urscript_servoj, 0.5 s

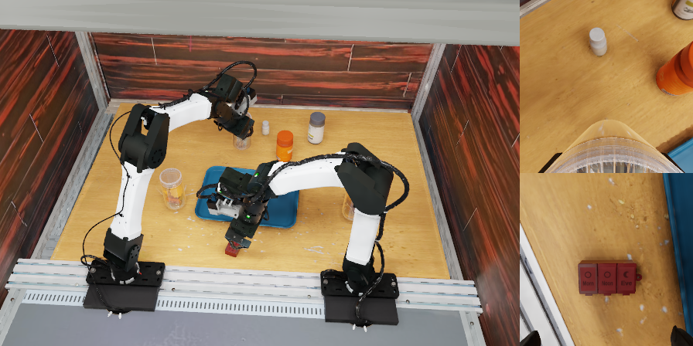R joints 71 92 61 -44 0 -1, 106 6 86, 8 24 -97, 95 -30 0, 92. L joints -30 120 99 -32 2 5, 474 33 138, 50 -33 -80, -57 -82 -2, 64. Camera -606 -72 1093, 68 3 -73, 5 -100 1
servoj([1.2351, 1.6031, 1.0562, -0.7593, -0.0048, -0.0182]) # right
rq_move(2) # right
servoj([-0.5180, 2.0970, 1.7330, -0.5666, 0.0415, 0.0855]) # left
rq_move(78) # left

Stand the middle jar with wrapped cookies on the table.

rq_move(1) # right
servoj([-0.4369, 2.3543, 2.0987, -0.7074, 0.0794, 0.1149]) # left
rq_move(89) # left
